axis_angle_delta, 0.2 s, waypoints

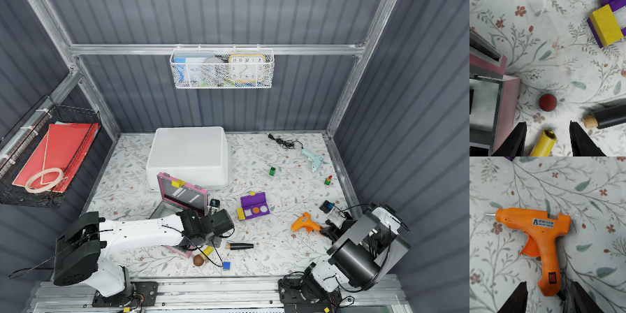R 191 -400 55, 38 43 -82, 74 -67 -1, 42. L 172 24 67, 37 -9 -93, -26 -97 -1, 43. Camera -133 -60 867, 64 0 -77, -2 -100 -1

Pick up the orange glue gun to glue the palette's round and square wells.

right position: 0.2 0.1 -0.8; rotation: -0.38 0.84 0.38 1.1; gripper: 4.2
left gripper: 4.4
